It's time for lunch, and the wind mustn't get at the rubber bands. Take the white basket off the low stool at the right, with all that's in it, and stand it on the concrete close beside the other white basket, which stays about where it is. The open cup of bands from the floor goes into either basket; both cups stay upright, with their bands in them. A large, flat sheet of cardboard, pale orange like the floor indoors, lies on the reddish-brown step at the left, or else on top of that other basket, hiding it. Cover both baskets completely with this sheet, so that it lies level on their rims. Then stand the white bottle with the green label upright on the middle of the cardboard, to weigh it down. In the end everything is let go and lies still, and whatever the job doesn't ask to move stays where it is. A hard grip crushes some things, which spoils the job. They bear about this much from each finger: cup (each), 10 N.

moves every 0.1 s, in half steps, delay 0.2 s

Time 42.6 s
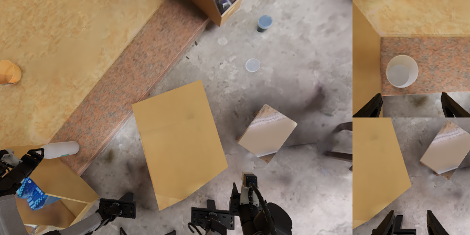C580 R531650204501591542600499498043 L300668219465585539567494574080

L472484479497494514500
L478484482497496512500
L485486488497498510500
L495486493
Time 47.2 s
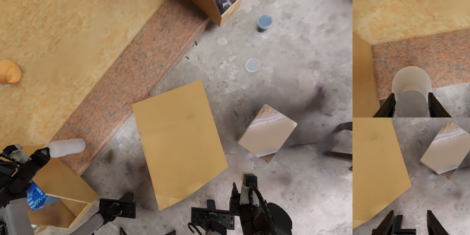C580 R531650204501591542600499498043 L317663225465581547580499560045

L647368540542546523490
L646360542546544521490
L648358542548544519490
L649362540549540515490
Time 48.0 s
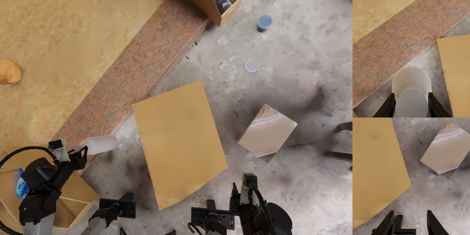C580 R531650204501591542600499498043 L370659231493581558599499513045

L649362538551532495490
L650356544551532493490
L653352553554532488490
L655352557554532486490
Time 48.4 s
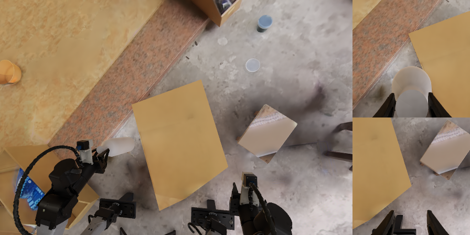C580 R531650204501591542600499498043 L396658230507582556600499490045

L657352555552532484490
L661350556553532480490
L663346554551534477490
L664344548551534475490
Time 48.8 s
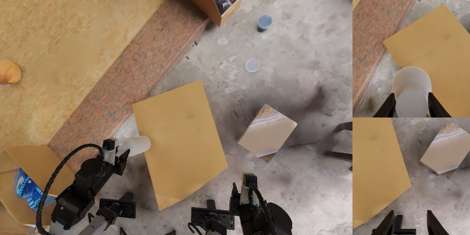C580 R531650204501591542600499498043 L420656232518582554595499469045

L664342546549536473490
L656344541547536473490
L649350536545536471490
L633362531545534471490
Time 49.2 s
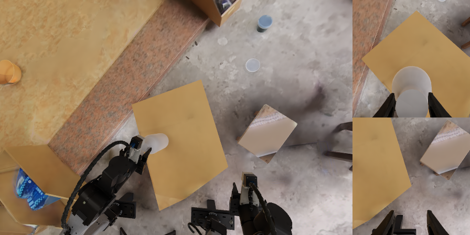C580 R531650204501591542600499498043 L444654235529581551588498452045

L622374527543532471490
L594390526543524471490
L573396532544518469490
L551394534546512467490
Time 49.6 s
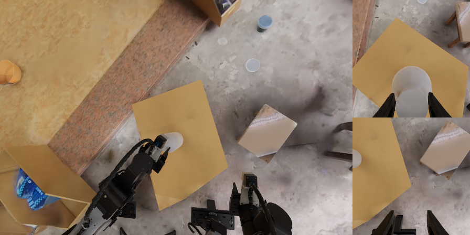C580 R531650204501591542600499498043 L462656236537581546580498440045

L542396537546508465490
L540396539546506465490
L540386537546506465490
L542376539548506463490
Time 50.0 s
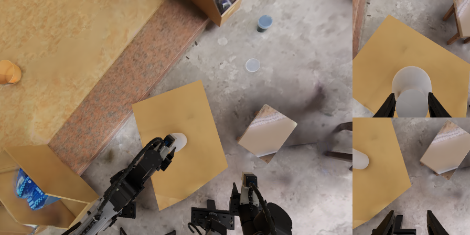C580 R531650204501591542600499498043 L465664236537582543577498436045

L540378539546506463490
L529412525533506473490
L519448514520506486490
L506478499506506499490
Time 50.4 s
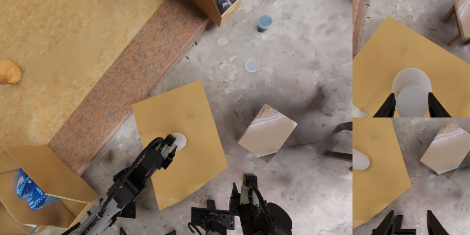C580 R531650204501591542600499498043 L466666237539580545577499436045

L494510485495506510490
L494508485495506508490
L493508487495506508490
L493506487495506508490
L493506487495506508490
L493506487495506508490
L493506487497506508490
L493506487497506508490
L495506489497504508490
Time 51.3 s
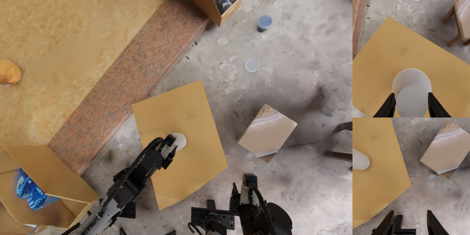C580 R531650204501591542600499498043 L466666237539580545577499436045

L497504492497504506490
L499504494
L500504496
L500504498
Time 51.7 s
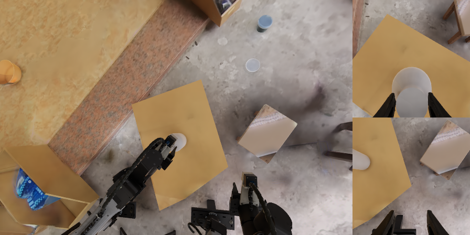C580 R531650204501591542600499498043 L465666236538581544576499435045

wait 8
L500504498
L500504498
L500504498
L500504498
L500504498
L500504498500500500539
L500504498500500500539
L500502498500500500533
